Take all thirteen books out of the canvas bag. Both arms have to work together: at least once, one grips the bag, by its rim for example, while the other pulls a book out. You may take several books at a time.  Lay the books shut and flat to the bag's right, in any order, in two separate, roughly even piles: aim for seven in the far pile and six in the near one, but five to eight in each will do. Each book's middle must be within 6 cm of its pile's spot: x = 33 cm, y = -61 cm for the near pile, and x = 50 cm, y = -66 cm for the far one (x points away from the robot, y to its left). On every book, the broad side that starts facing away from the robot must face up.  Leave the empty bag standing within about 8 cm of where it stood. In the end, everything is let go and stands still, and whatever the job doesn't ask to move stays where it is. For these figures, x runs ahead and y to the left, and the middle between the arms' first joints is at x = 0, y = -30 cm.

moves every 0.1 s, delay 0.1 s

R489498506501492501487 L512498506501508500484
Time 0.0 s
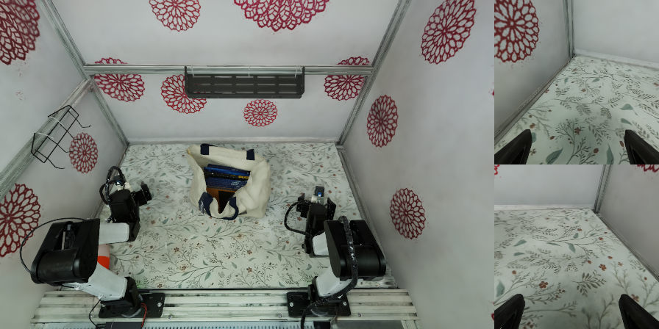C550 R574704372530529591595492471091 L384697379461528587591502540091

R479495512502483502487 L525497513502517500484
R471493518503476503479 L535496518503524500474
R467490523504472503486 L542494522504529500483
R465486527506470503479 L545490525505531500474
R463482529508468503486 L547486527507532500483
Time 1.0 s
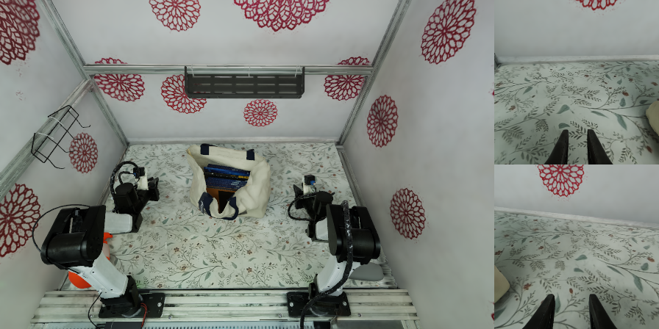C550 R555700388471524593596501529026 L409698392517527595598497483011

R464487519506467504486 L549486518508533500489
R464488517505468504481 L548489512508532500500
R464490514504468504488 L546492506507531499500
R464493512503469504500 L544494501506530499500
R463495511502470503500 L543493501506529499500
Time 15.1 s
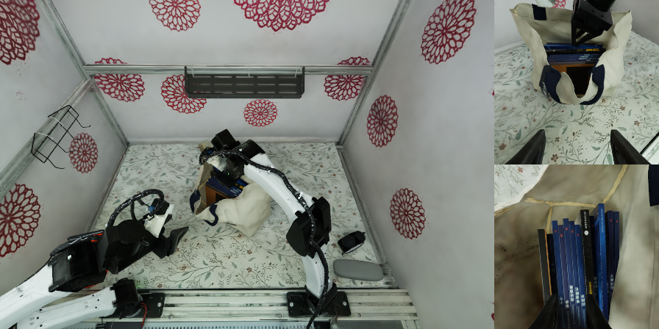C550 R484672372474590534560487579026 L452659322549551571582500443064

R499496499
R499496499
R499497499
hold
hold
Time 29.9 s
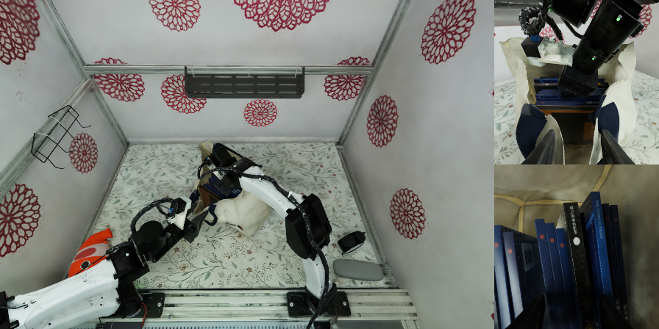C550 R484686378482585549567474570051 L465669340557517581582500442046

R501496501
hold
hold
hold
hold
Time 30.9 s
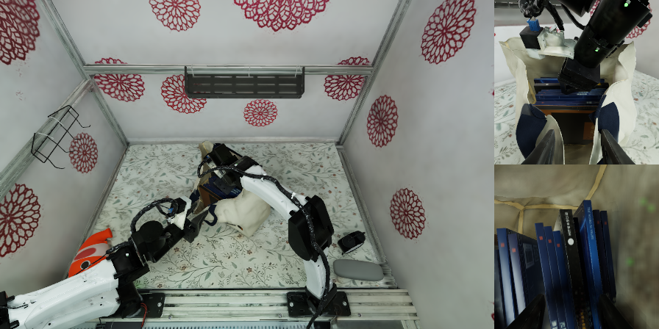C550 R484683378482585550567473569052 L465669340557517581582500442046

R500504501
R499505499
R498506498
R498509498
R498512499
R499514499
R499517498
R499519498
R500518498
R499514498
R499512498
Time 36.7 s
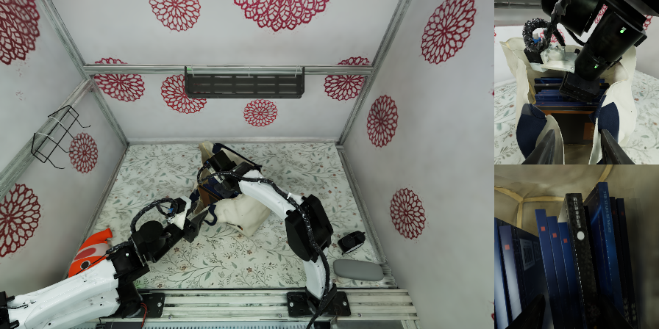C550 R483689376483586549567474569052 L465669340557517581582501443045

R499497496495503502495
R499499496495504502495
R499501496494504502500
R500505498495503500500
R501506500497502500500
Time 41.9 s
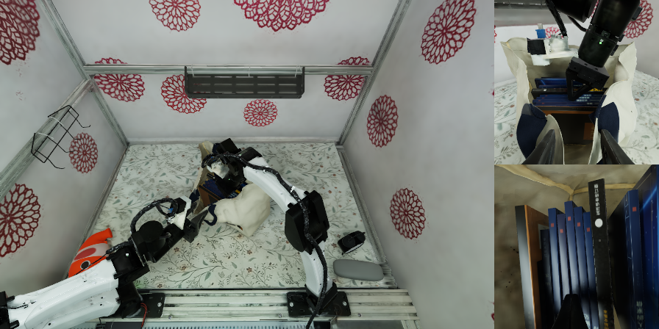C550 R480687368463592514564515576000 L465669340556517581582501443045

R499491505502502502500
R499493504
R500495503
R500497503
R501498502
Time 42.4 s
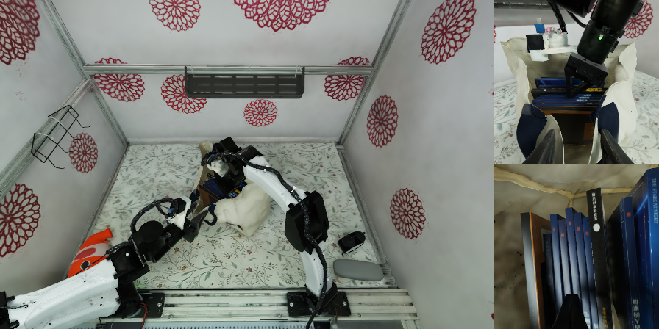C550 R480685369462591515565515575000 L465669340556517581582501443045

R500498502
R500498501
R500498501
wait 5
R500505501
R500511501
R500515500
R502517498
R501514499
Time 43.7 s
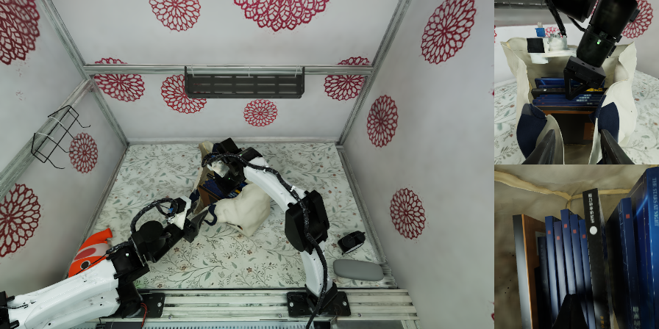C550 R480688370461591516565515575000 L465669340556517581582501443045

R501512499
R502512498
R503513497
R504513497499500496500
R506512498500500495500
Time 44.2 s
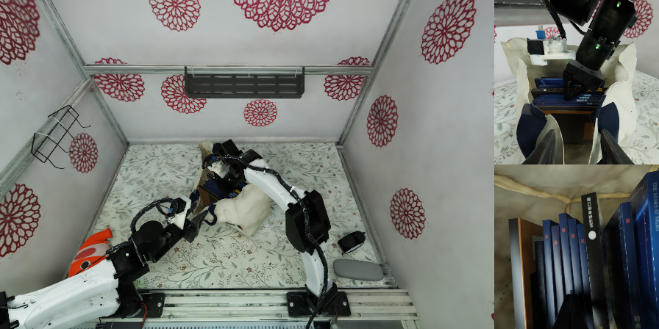C550 R479688371459590518564514575000 L465669340556517581582501443045

R508512500501500494500
R509512501502500493500
R509511502503500492500
R510511503504500492500
R511511505504500491500
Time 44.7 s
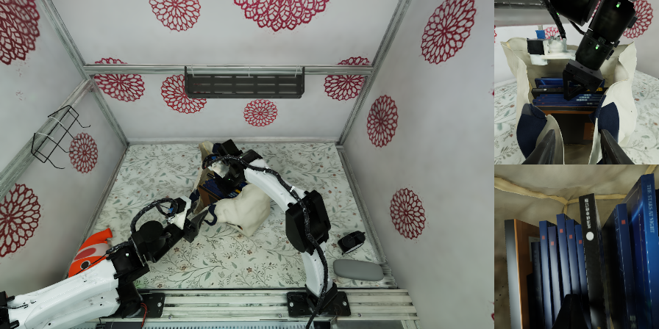C550 R479688372461590520565511575000 L465669340556517581582501443045

R512511505505500490500
R511511503504500491500
R510511502503500491500
R509511499501500492500
R507511497500500493500
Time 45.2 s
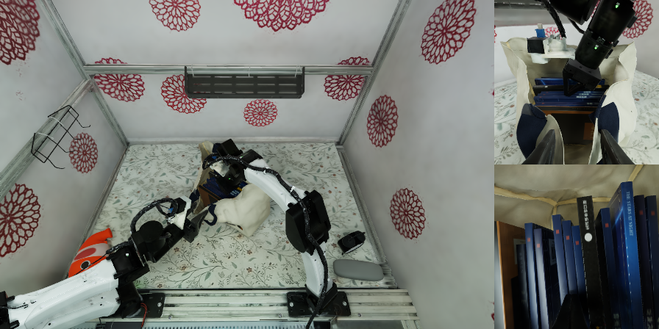C550 R481688375465590526566504575000 L465669340556517581582501443045

R506503496499499494500
R506495495499499494500
R505487494499499494500
R504483495500499495500
R504491495502500493514
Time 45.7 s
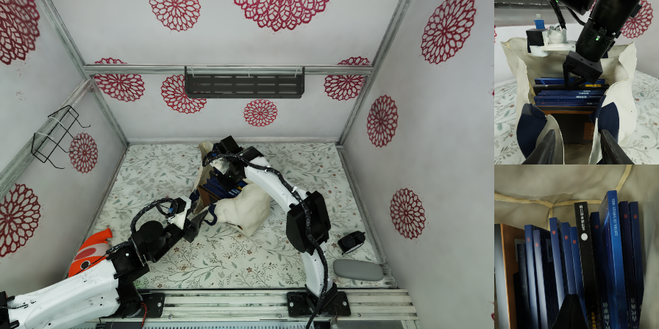C550 R482682375466590529566501575000 L465669340556517581582501443045

R504501495504501491514
R504507496508502489529
R502507497512502489518
R502506499514503490527
R502499503516504492518
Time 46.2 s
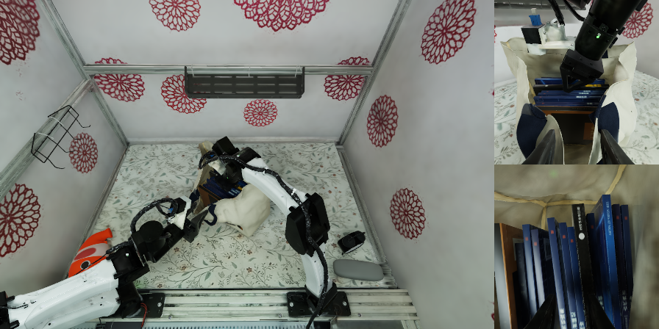C550 R483684374476590536566488574039 L465669340556517581582501443045

R503495507515503495514
R504496509513503496505
R504500508509502497505
R504502507507501497500
R503502504505500498500
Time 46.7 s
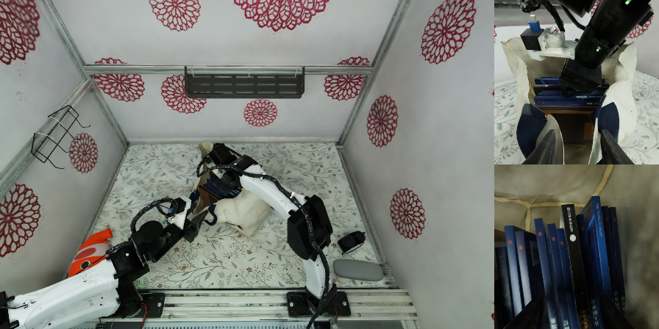C550 R483684377481586547568477570055 L465669340556517581582501443045

R503501502504500498500
R502500500503500498500
R502499498503500498500
R502499498
R502499498
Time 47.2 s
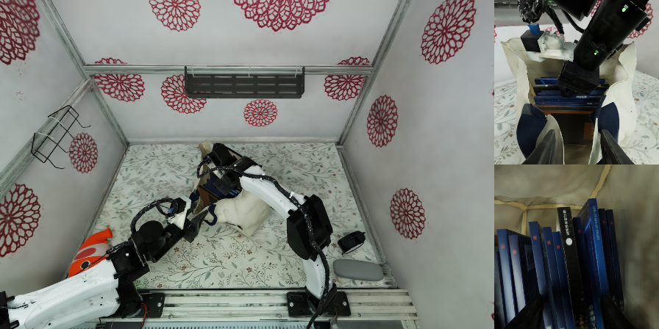C550 R483685378481585549568475569055 L465669340556517581582501443045

R502498498
R501497498
R500498498
hold
hold
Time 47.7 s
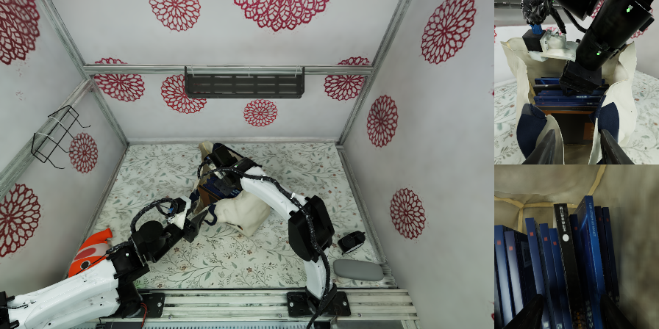C550 R484684378483584551567473569055 L465669340556517581582501443045

R500502499
hold
hold
hold
hold
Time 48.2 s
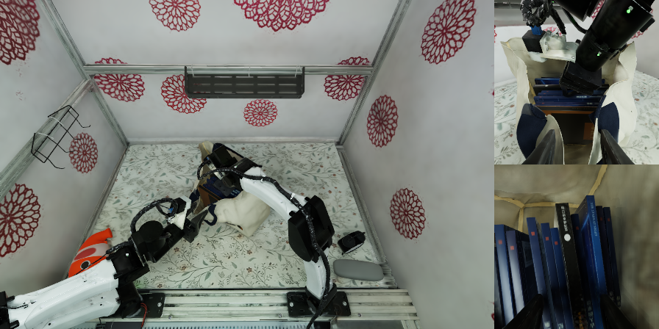C550 R484685378483585551567473569055 L465669340556517581582501443045

R497501497
R495502494
R495505493
R496507494
R498507498
R499506501
R499504501
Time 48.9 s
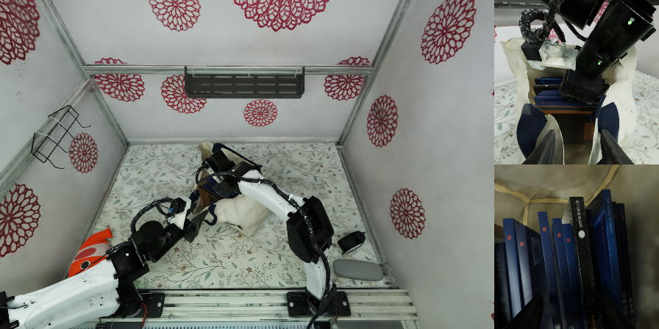C550 R483687376483585550566472570055 L465669340556517581582501443045

R499503499498501502500
R499502498497500502500
R499502496495499502495
R499502495493498502500
R498501493491497503494
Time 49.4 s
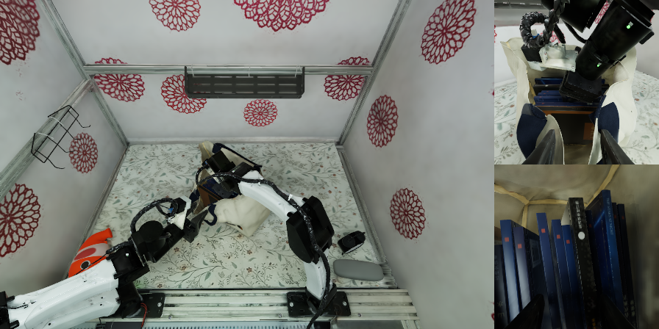C550 R482688375482585550566473570050 L465669340556517581582501443045

R498501492490496503500
R498501494491497502500
R499503496493498501500
R499504497495499500500
R500506499495499500500
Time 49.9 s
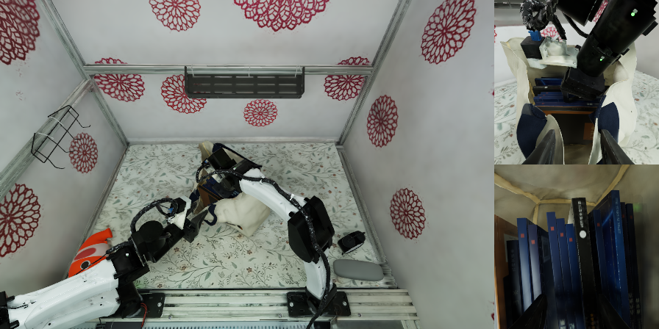C550 R482687374478587545565478573048 L465669340556517581582501443045

R500506499496500500500
R500506499496500500500
R500506500496500500500
R500505501
R501505502
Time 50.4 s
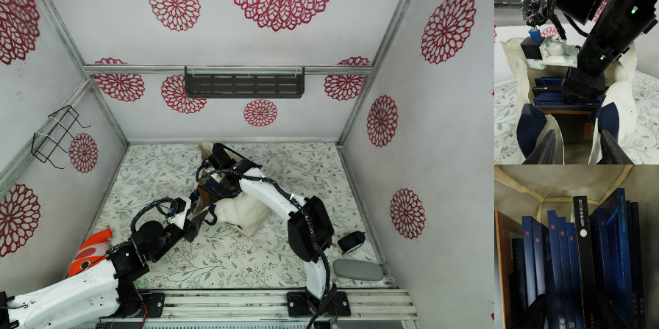C550 R482687373477588542564481574048 L465669340556517581582501443045

R501504501
R501504500
R501504500
R501504501
R501504501
R501504501
R501504500
R501503500
R501503500
R500503500
R501503500
R501498500
R501493499
R502494501500500499491
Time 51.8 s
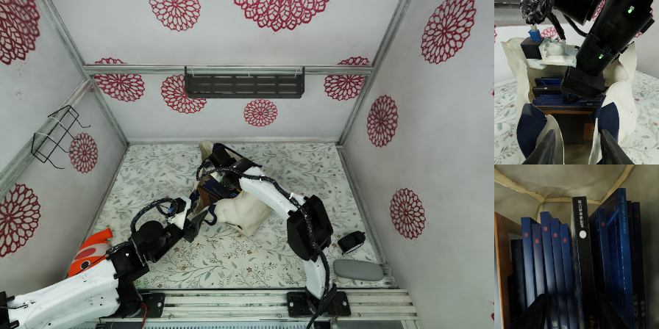C550 R481687373477588541564482574048 L465669340556517581582501443045

R503494503500500499492
R504494503501500500493
R504494503
R503498502
R501502500
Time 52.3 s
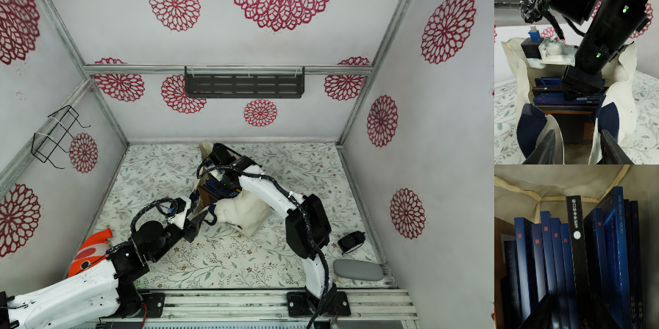C550 R482687374478589540565482574037 L465669340556517581582501443045

R501506500
R501510500
R502511499
R503511498
R505511499500500497500
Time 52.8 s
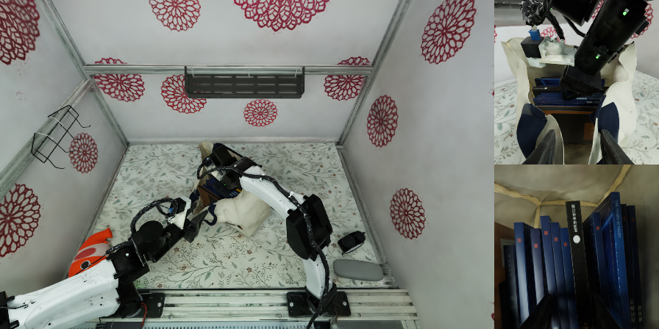C550 R481687375476587542565482574037 L465669340556517581582501443045

R507510500500500496500
R509510502501501495500
R511510504502501494500
R512509506502502493500
R513509507503503493500
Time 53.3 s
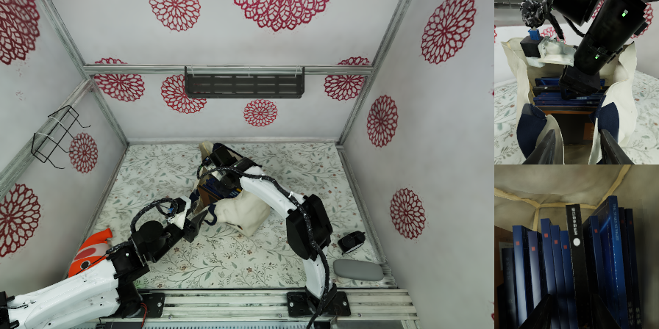C550 R481687376476587544565480573037 L465669340556517581582501443045

R514509507503503493500
R514510506502503492500
R512510504501502493500
R510510501500501493500
R508509499499500494500
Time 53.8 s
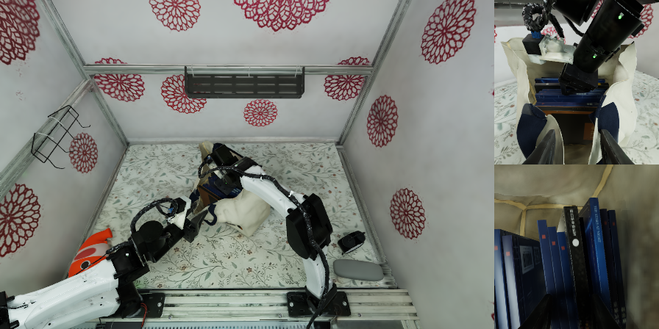C550 R483687379480585548567476571037 L465669340556517581582501443045

R508507498499500494500
R508502498499501494500
R509497497499501494500
R508495496499501495500
R506492494500500495500
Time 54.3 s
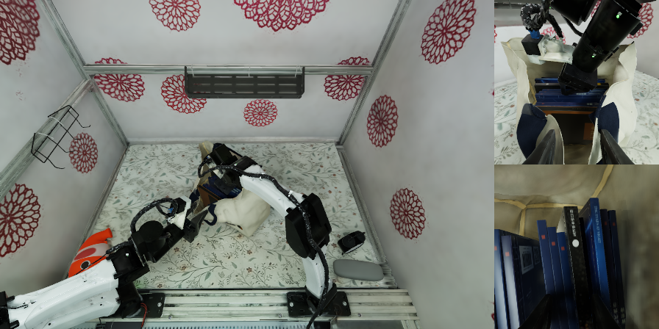C550 R483687379481586547566476571037 L465669340556517581582501443045

R504492492500500496509
R501492490500500496509
R500493490501499497506
R499493490501499498507
R497494488501499498507
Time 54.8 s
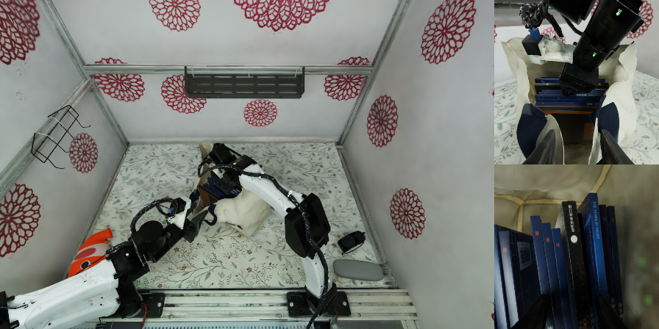C550 R484686379483587547566474571048 L465669340556517581582501443045

R497494488
R498494489
R499494490
R499494490
R500494491
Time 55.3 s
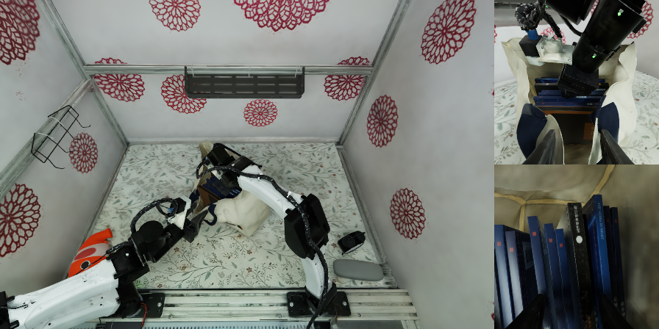C550 R483686378484586548566473571052 L465669340556517581582501443045

R500495491
R500494492
R502494494
R503494496
R504494499
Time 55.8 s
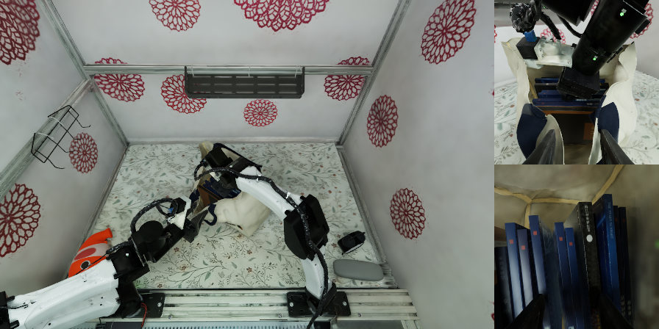C550 R482686376484587546565473572052 L465669340556517581582501443045

R503494500
R501494502
R500494503
R498494503
R497494503502500502500
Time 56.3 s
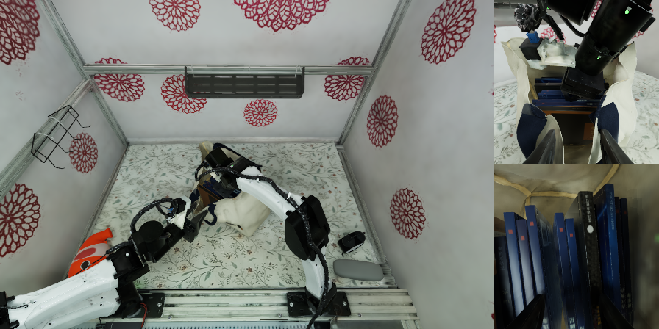C550 R484686375486588546564473572052 L465669340556517581582501443045

R496495503
R497496503
R497496503
R497496503
R497497502
